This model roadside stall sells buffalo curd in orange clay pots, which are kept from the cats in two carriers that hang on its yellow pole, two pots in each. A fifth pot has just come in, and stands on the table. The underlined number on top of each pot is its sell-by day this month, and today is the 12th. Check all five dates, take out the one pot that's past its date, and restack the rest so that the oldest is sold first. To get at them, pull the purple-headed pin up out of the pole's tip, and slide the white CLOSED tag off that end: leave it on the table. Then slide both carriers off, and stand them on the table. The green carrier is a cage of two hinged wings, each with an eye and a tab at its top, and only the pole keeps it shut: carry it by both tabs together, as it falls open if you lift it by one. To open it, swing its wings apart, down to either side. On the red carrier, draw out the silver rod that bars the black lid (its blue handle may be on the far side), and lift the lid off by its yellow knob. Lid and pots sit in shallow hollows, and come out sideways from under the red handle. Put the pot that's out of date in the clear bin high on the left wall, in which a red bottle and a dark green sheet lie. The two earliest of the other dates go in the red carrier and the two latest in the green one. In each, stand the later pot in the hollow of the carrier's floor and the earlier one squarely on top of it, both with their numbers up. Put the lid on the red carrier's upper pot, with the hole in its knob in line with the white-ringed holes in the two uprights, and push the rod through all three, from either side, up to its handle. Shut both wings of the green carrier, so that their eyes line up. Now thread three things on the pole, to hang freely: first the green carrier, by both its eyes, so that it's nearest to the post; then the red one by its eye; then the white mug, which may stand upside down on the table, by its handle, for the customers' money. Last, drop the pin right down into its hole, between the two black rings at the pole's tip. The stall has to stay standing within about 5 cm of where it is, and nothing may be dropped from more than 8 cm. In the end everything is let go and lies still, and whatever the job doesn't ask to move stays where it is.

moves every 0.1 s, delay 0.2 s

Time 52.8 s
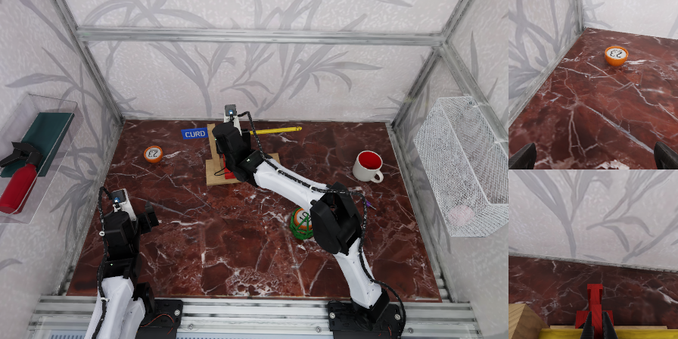C555 R481681412487534593599501513007 L407705350472540587595500530095

R542498506 L507510496493504498500
R556498508498503496493 L503502499497503499500
R555499508497505493493 L502499500
R562499509497507491494 L501496501
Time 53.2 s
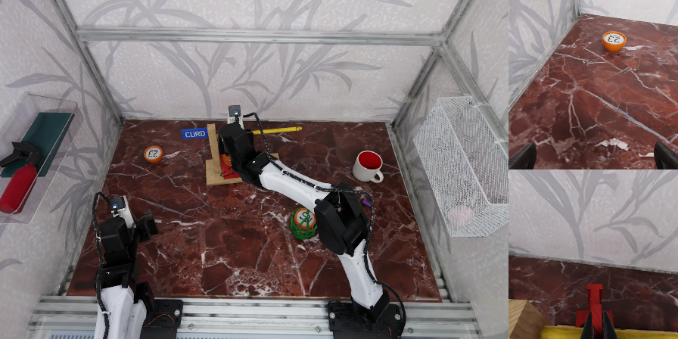C555 R484681412478531592598507521006 L409710348477548585597500526095

R564499510497507492493 L500495501
R557499508498507493493 L499496501
R563499509498508492493 L499498500
R566499510498509492493
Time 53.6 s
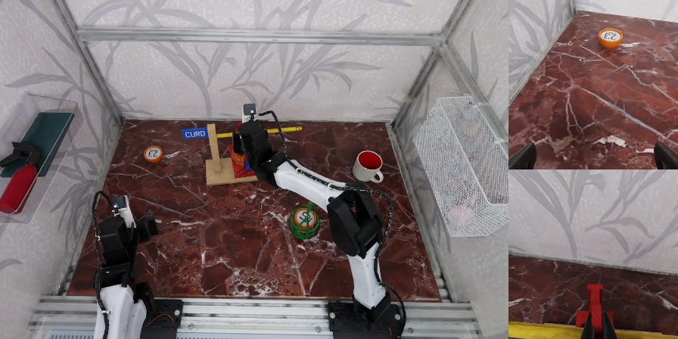C555 R494681413477532592597507522007 L410709348479548585597500524095

R559499509498509492493
R564499510498509492493
R567499510498509493493
R561499509498509493493
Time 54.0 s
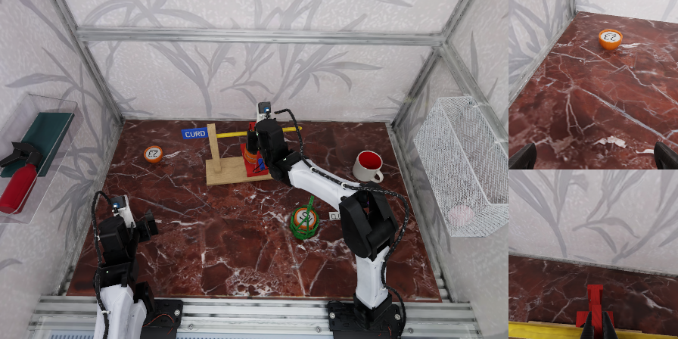C555 R504681414477533592597506522007 L410709348479548585597500524095

R566500510498510493493
R569499510499510493493
R561499509499509494493
R561500509499510493493
